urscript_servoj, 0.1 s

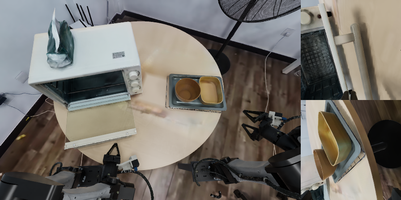R joints -68 90 48 -55 -56 -12, 213 -463 99, 74 37 -56, -47 -31 -83, 92. L joints -103 95 27 -46 -67 -17, 121 144 53, 93 -5 -36, -35 16 -92, 4. Camera 51 -4 722, 40 -3 -91, -4 -100 1
servoj([-1.1818, 1.5660, 0.8346, -0.9564, -0.9774, -0.2118]) # right
rq_move(4) # right
servoj([-1.7954, 1.6516, 0.4780, -0.8068, -1.1639, -0.2957]) # left
rq_move(243) # left

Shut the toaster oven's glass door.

servoj([-1.1906, 1.5552, 0.8439, -0.9790, -1.0163, -0.1911]) # right
rq_move(0) # right
servoj([-1.7982, 1.6034, 0.4737, -0.7929, -1.1494, -0.3773]) # left
rq_move(246) # left
